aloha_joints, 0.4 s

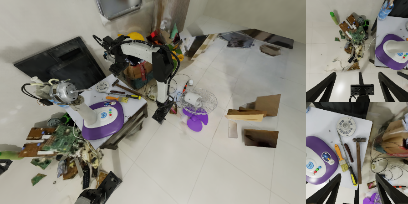R joints 3 94 91 -64 -2 -3, 380 -284 205, 38 6 -92, 12 -99 -2, 78. L joints 12 76 99 -84 6 11, 273 350 317, 49 -1 -87, -2 -100 0, 94. Camera -120 0 700, 29 -40 -87, -81 -58 0
[0.210, 1.332, 1.732, -1.469, 0.109, 0.200, 1.00, 0.053, 1.647, 1.585, -1.116, -0.039, -0.051, 0.83]

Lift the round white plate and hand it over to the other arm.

[0.210, 1.332, 1.732, -1.469, 0.109, 0.200, 1.00, 0.164, 2.016, 1.802, -0.916, -0.002, 0.005, 0.71]
